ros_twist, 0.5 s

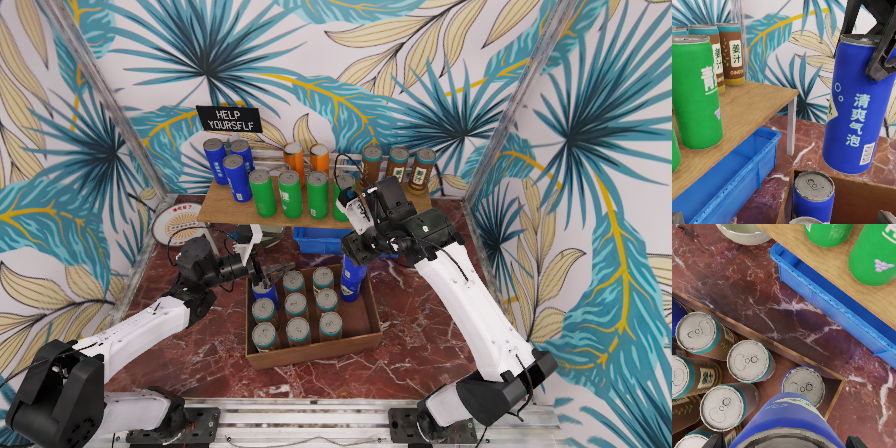R 307 -114 325, 48 35 -80, 61 -79 1, 56. L 317 51 278, 39 -92 -1, -92 -39 2, 86. Camera -98 -59 896, 63 -2 -78, 0 -100 2

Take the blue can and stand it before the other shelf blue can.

right_twist: {linear: {x: 0.075, y: 0.080, z: -0.005}, angular: {x: 0.01, y: 0.02, z: 0.55}}
right_gripper: {position: 0.044}
left_twist: {linear: {x: -0.010, y: -0.020, z: -0.001}, angular: {x: -0.01, y: 0.00, z: -0.06}}
left_gripper: {position: 0.086}
